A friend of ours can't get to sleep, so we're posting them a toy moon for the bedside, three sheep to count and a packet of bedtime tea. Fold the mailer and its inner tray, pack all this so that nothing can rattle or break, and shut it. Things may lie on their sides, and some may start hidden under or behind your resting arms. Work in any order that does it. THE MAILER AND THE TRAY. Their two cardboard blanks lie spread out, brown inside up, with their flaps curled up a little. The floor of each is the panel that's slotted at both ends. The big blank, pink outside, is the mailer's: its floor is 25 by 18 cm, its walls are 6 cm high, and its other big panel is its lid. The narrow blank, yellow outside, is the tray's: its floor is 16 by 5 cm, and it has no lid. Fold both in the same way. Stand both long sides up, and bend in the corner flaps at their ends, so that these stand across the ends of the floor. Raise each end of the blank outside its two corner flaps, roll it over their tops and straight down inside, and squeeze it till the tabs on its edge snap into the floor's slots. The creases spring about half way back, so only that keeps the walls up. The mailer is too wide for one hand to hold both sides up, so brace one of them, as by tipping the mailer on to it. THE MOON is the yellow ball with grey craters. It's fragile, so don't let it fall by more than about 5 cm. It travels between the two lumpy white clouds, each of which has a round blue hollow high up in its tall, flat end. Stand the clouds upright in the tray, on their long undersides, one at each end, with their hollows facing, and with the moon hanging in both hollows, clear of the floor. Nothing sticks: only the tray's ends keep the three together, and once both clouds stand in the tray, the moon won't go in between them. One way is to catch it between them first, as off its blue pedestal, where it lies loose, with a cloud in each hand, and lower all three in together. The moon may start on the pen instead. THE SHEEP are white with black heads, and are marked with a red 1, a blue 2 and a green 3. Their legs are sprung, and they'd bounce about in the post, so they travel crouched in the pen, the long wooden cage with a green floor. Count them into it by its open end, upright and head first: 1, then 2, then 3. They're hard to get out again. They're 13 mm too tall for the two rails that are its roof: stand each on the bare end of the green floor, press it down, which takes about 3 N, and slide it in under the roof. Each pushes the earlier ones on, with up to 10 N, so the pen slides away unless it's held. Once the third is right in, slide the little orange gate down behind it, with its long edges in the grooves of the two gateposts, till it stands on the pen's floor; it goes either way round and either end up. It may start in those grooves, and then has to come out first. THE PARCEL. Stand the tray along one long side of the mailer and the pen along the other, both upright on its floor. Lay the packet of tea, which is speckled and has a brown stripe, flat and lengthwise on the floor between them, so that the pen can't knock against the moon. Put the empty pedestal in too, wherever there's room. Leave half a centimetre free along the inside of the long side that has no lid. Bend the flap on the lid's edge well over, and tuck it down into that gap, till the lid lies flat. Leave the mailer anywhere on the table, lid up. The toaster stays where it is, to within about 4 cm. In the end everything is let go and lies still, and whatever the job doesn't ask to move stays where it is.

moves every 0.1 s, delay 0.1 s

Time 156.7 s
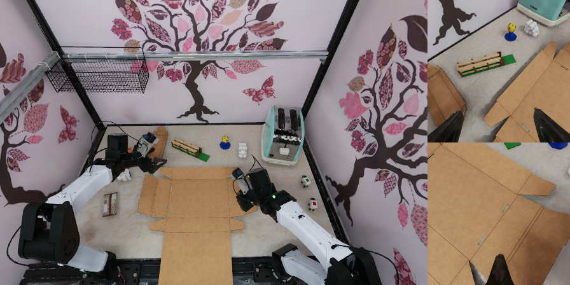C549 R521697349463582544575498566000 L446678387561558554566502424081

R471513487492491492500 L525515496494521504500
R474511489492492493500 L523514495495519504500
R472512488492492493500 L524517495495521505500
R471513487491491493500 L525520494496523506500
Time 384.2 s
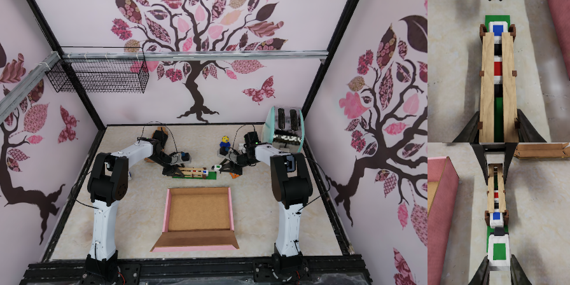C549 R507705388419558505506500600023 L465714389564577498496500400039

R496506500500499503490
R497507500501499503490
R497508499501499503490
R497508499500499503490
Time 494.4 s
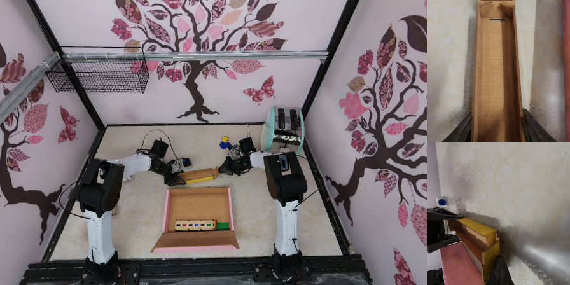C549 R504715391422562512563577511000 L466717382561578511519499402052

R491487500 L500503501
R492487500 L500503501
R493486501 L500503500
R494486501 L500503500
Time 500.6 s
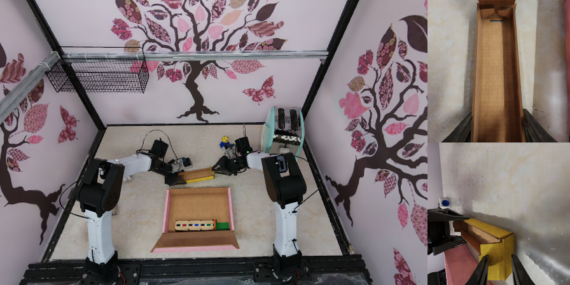C549 R499712391422561514562577513027 L466717383562578512519500402052

R497505499 L498503498
R497505500 L498503498
R497506500 L498503498
R495506499 L499503498
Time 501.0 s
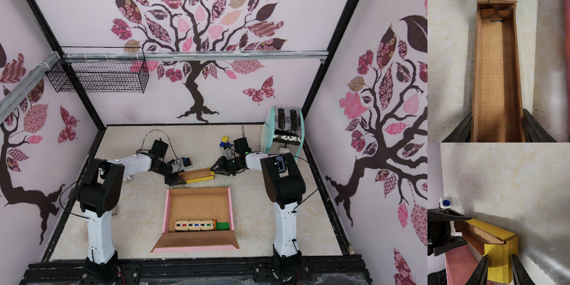C549 R499712391422561514562577512028 L466717383562578512519500402052

R496506499 L499503498
R497505499 L499502498
R498505499 L498502498
R498505499 L498503498
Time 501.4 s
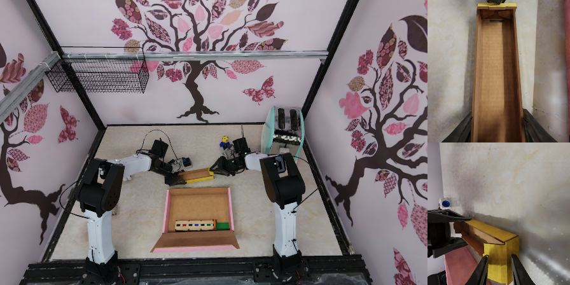C549 R498712391422561514563577512028 L466717383562578512519500402052

R498505499 L498503498
R498505499 L499503498
R498505499 L499503498
R498505499 L498503498
R499504499 L498502498
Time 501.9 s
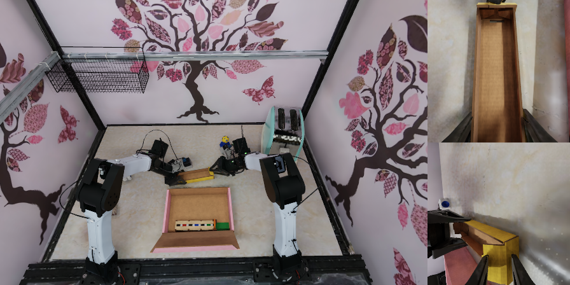C549 R498713391422561515563577512028 L466717383562578512519500402052

R499504499 L498503498
R499504499 L499503498
R499507498496496494500 L499503498
R499509497494493489500 L499502498
R499511496492491484500 L498502498
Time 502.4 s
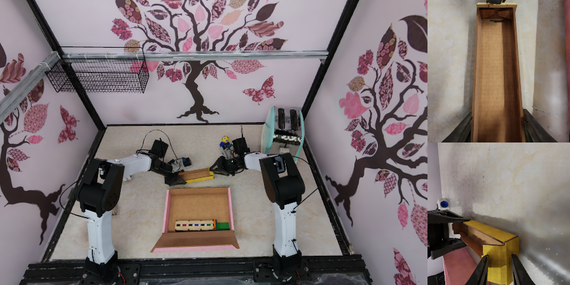C549 R498713391425565513566574513028 L466717383562578512520500402052

R500513494491490482500 L499503498
R501514492491491480500 L500503497
R501514491492492478500 L500502497
R502515491493493477500 L500502497
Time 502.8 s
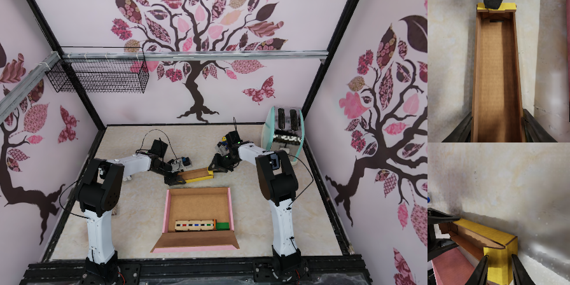C549 R496713392437578505578561515028 L466717384562578513521500402052

R502515491493493477500 L500502497
R502514491493495484500 L500502497
R503513491493496490500 L500502497
R503513491494498495500 L500502497
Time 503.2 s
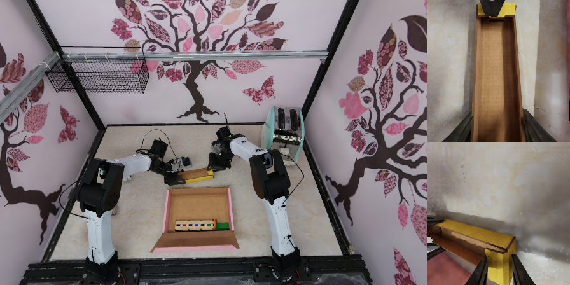C549 R496714392452588502586547518028 L466717384562578513521500402052

R503512491494498497500 L500502497
R504512491494498498500 L500502497
R503512491494498498500 L500502497
R503512491494499498500 L500502497
R504512491493499498500 L500502497
R503512491493499498500 L500502497
R503512491493499498500 L500502497
R504512491493499498500 L500502497
R504512491493499498500 L500502497
R503512491494499498500 L500502497
R503512491494499498500 L500502497
R503512491494499498500 L500502497
R504512491493499498500 L500502497
R504512491493499498500 L500502497
R503511492494499498500 L500502497
R503511493494499499500 L500502497
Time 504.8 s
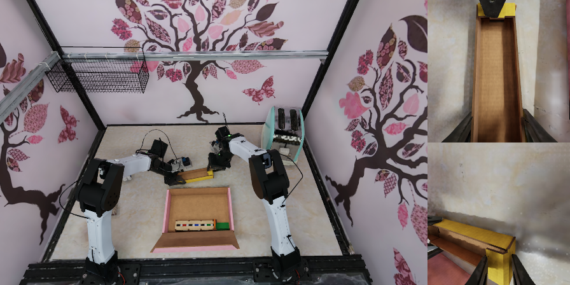C549 R496714392453588501587546519028 L466717384562578513521500402052

R503511493494499499500 L500502497
R503511493494499499500 L500502497
R503511493494499499500 L500502497
R503511493494499499500 L500502497
R503510493495499499500 L500502497
R503508493496499499500 L500502497
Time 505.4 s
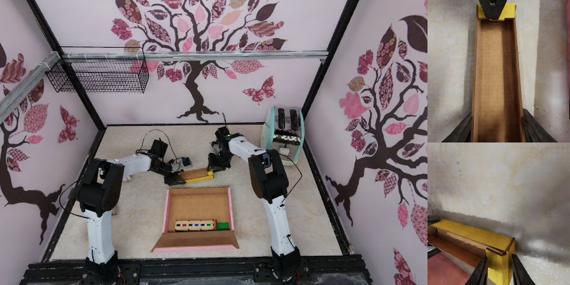C549 R496714392453588500587546518028 L466717384562578513520500402052

R503509494496499492490 L500502497
R504511494496499485490 L500502497
R504511494497499478491 L500502497
R504513493498499474495 L500502497
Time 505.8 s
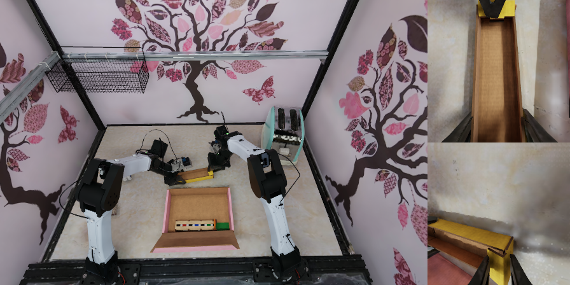C549 R496714392461592498590539519023 L466717384562578513520500402052

R503514493499500473495 L500502497
R503515493500501472500 L500502497
R503516493499502480507 L500502497
R504517493498502487500 L500502497
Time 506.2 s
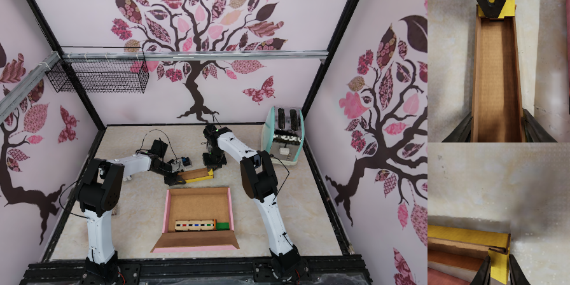C549 R496713392484599501597515521021 L466717384562578513520500402052

R503517493497502493500 L500502497
R503517494497502495500 L500502497
R502517494497502496500 L500502497
R502517494496501496500 L500502497
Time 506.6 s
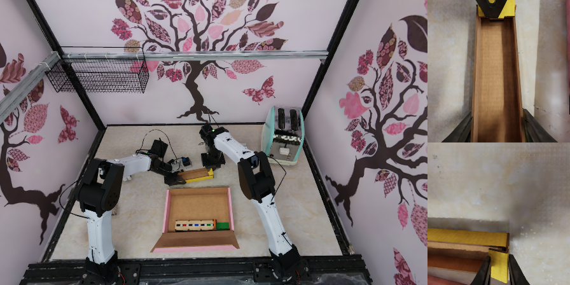C549 R496713392486599502597513521021 L466717384562578513520500402052

R502517494496501496500 L500502497
R502517494496501496500 L500502497
R502517494497501496500 L500502497
R502517494497501496500 L500502497
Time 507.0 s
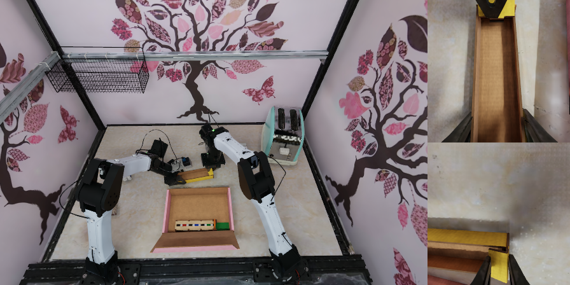C549 R496713392487599502597513521021 L466717384562578513520500402052

R502513495497501497500 L500501498499501501504
R502510495498501498500 L500501498
R502507496 L500500499
R502505496499501499500 L500497500499499499500
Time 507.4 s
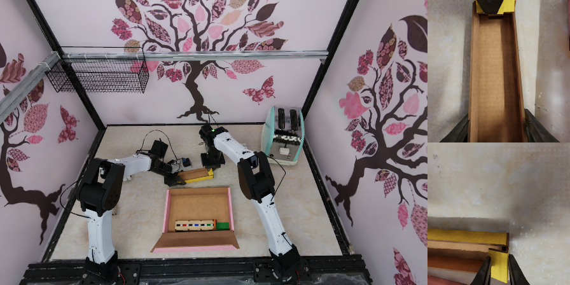C549 R496713392487599502597513521021 L466718383561578512519500402055

R502504496 L500497500
R502501497499500499500 L500497500
R502499496499500500500 L501497500
R502499497 L500497500
R501499497 L501497500
R501499497 L501497500
R501499497 L500497500
R502499497 L501497500
R501499497 L501497500
R502499497 L501497500
R501499497 L501497500
R501499497 L501497500
R501499497 L500497500
R501499497 L500497500
R501499497 L501497500
R501499497 L501497500
R501499497 L501497500
R501499497 L500497500
R501499497 L500497500
R501499497 L500497500
R501499497 L501497500
R501499497 L501497500
R501499497 L501497500
R501499497 L500497500
R501499497 L500497500
R501499497 L501497500
R501499497 L501497500
R501499497 L501497500
R502499497 L500497500
R502499497 L501497500
R501499497 L501497500
R501499497 L500497500
R502497496498501507500 L500497500
R502496496495501514500 L500497500
R503495495493501520500 L500497500
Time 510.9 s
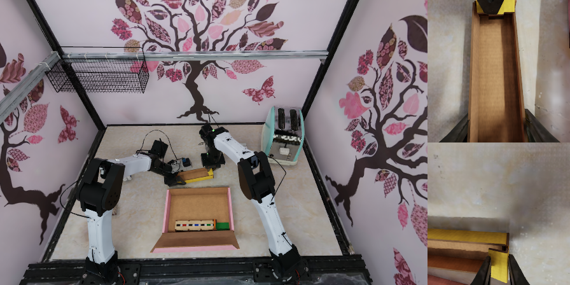C549 R496714391481598500596519520020 L466718383561578512520500402056

R502493494491501524500 L500497500
R500488497495500519500 L501497500
R498481502500500514500 L501497501
R498478505504500508500 L501497501
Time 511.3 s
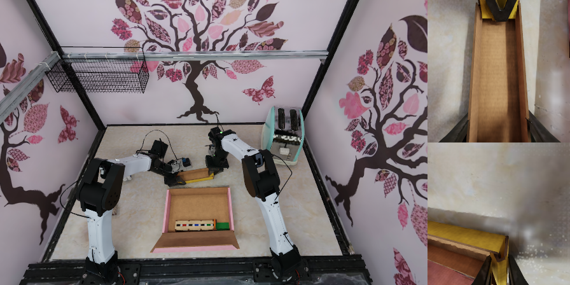C549 R497717389467594490593534517019 L466718383561578512520499402056

R500479506505501505500 L501497501
R500479505504501505500 L501497501
R500479505504501504500 L501497501
R500479505504501504500 L501497501
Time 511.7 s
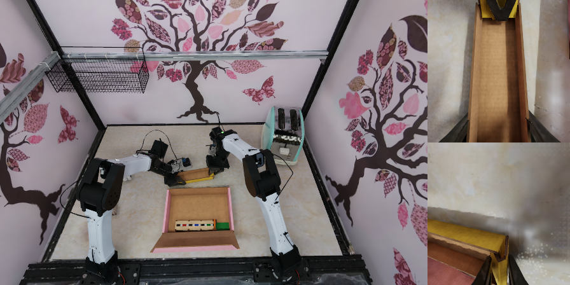C549 R497717389467594490592534517019 L466718383561578512520499402056

R500479505504501505500 L501497501
R500479506504501505500 L501497501
R500479505504501505500 L501497501
R500479505504501504500 L501497501
R500479505504501504500 L501497501
R500479505504501504500 L501497501
R500479505505501505500 L501497501
R500479506505501505500 L501497501
R500480505504501504500 L500498501
R500482506504501504500 L501498501
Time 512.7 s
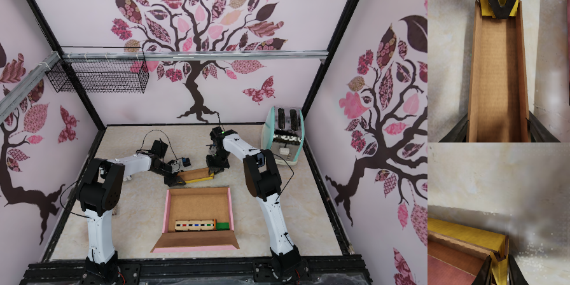C549 R497716388466594491592535517019 L466718383561578512521498402056

R500482506503501504500 L501498501
R500482506503501504500 L501498501
R500482506504501504500 L501498501
R500482506504501504500 L501498501
R500483506504501503500 L501498501
R500483505504501503500 L501498501
R500483505504501503500 L501498501
R500483506504501503500 L501498501
R501487505504501501500 L501498501
R501490504504501500500 L501498501
R501493503504501498500 L500498501
R501496503505501497500 L500498501
R501497503505501497500 L501498501
R502497503506501491500 L501498501
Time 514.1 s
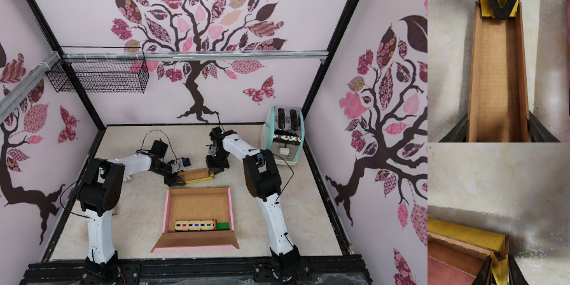C549 R497717388468594491593533518019 L466718383561578511521498402056

R502497504506502485500 L501498501
R503497504507502478500 L501498501
R503498506507502475500 L501498501
R505503504505503481500 L501498501
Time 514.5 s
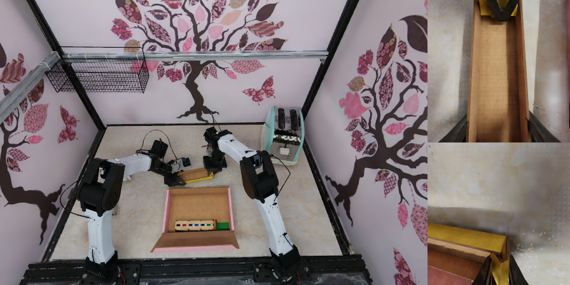C549 R495715389485599498597515521019 L465718383561578511521498402056

R508507502502503487500 L501498502
R509506502501503493500 L501498501
R509504504500503495500 L501498501
R508504503500503496500 L501498501
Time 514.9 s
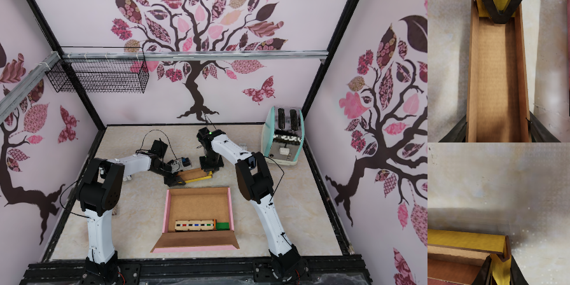C549 R495716389489599499597511521019 L465718383561578511521498402056

R508504503500503496500 L501498501
R508505504500503496500 L501499501
R508505504501503496500 L501499501
R508505504501503496500
R508505504500503496500 L501499501
R508505503500503496500 L501499501
R508505504501503496500 L501499501
R508505504501503496500
R508505503500503496500
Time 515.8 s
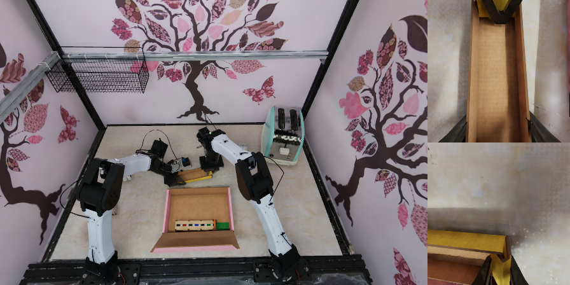C549 R495716389490599499597510521019 L465718383561578512521498402056

R508505503500503496500
R508505503500502496500
R508505503500502496500
R508505503500502496500
R508505503500502496500
R507505503500502496500
R506504503500502497500
R506503503501502498500
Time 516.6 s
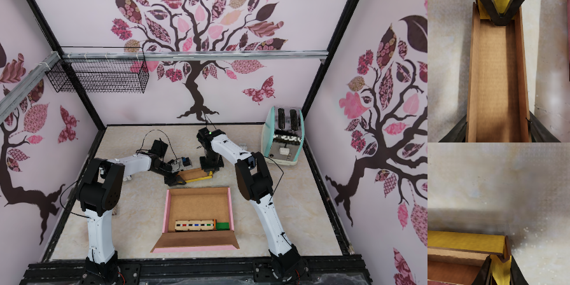C549 R496716389491600499597509520019 L466718384562578512520499402056

R505501503
R505501503
R505501503
R507503503501502496490
R509505504501502494490
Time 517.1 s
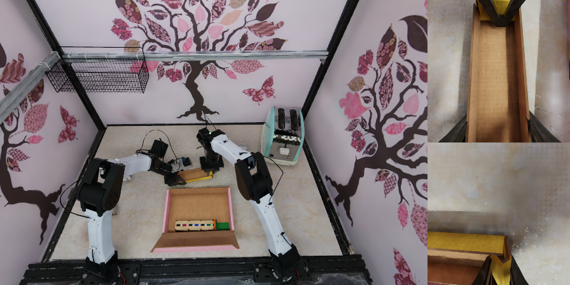C549 R496716389491600499598509520018 L466718384562578512520499402056

R508505503501502494483
R508505503501502495484
R508503503501502496484
R508502503501501496490
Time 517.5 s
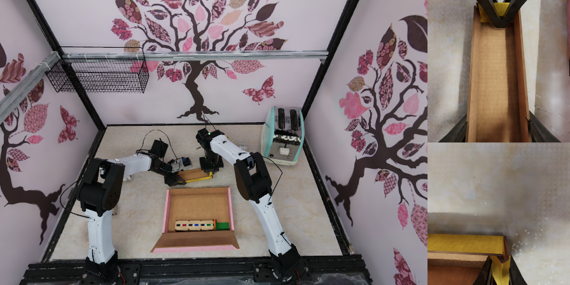C549 R496717389493600499598507520017 L466718384562578512520499402056

R507503503501501496490
R507503503501501496490
R508503503501501496490
R508502503501502497490
R508502503501502497490
R507502503500501497490
R507502503500501497490
R507502503501501497490
R506502502501501497490
R506502502501501497490
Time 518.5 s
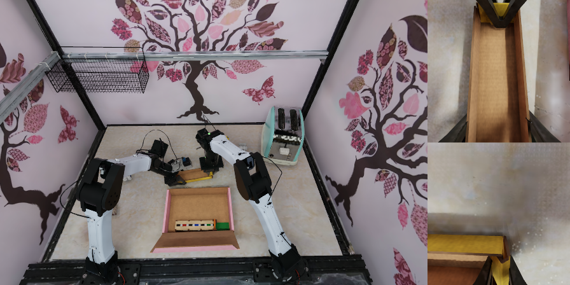C549 R496717389494600499598506520017 L466718383562578512520499402056

R507502503501501497490
R507502503501501497490
R507502503501501497490
R507502503501501497490
R507502503501501497490
R507502503501501497490
R506502502501501497490
R505502502
R505502502
R505502502
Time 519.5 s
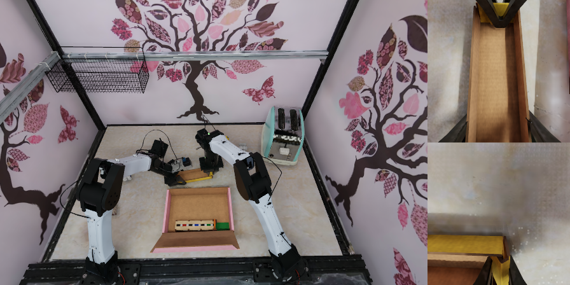C549 R496717389495600500598505521017 L466718383562578512520499402056

R505502502
R502501501500501499514 L500500500500500500492
R500500500500500500500 L500500500500500500492
R500500500500500500496 L500500501500500500495
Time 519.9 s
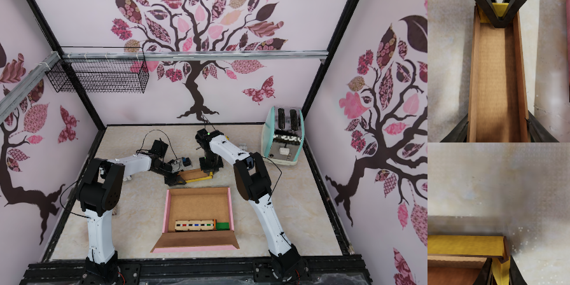C549 R497718389496600500598504520028 L466718383562578511520498402053

R498499499499500501488 L500499502
R498499499499500501493 L500499502
L500499502
L500499502501500500506
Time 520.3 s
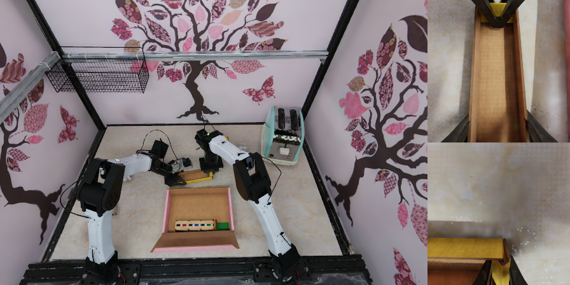C549 R496718389496600500598504520018 L466718383562578511520498402053

L500499502
L500499502
L500499502
L500499502
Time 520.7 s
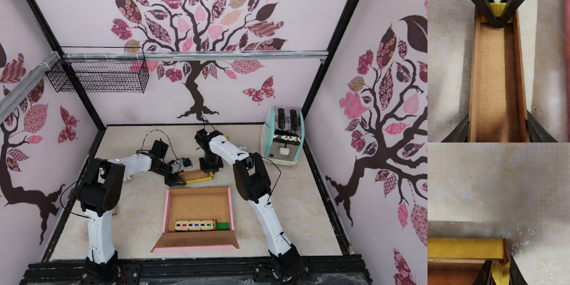C549 R496718389496600500598504520018 L466718383562578511520498402053

hold
hold
hold
hold
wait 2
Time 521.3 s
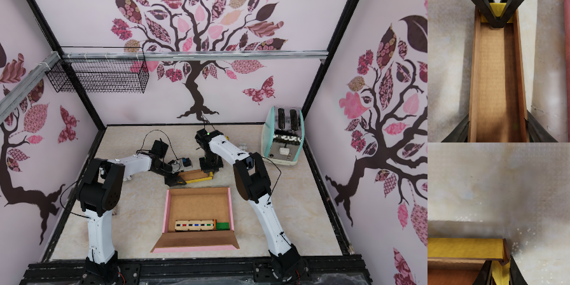C549 R496718389496600499598504520018 L466718383562578511520498402053

hold
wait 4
R500500500501500501482
R500500500501500501482
R499500500501499501484
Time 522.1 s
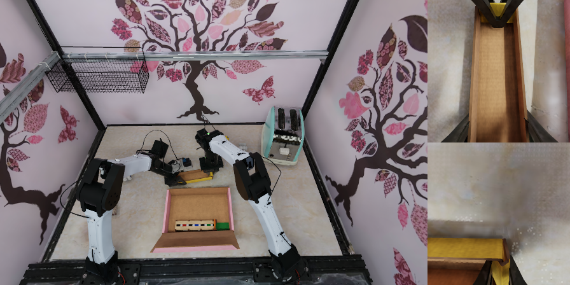C549 R496718389495600499598505520017 L466718383562578511520498402053

R500500499500500500484
R500500499500500500484
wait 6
R499502499500499501507
R498505498
R499505498
R499506497498500500500
